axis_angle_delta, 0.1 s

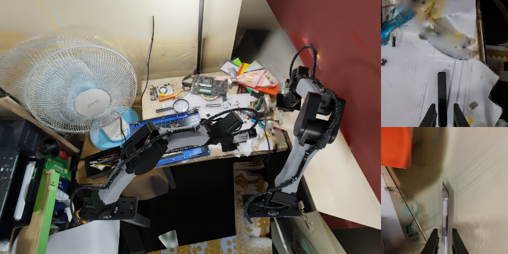R 420 -435 17, 18 -4 -98, -22 -97 0, 18. L 259 -205 22, 17 -56 -81, -98 -7 -16, 22. Camera -122 -22 888, 47 1 -88, -1 -100 -2

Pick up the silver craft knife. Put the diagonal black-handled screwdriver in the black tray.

right position: -0.3 0.0 -1.0; rotation: 0.31 0.81 -0.49 1.3; gripper: 0.7
left position: 0.1 0.3 -0.8; rotation: 0.77 -0.02 0.64 1.2; gripper: 1.1
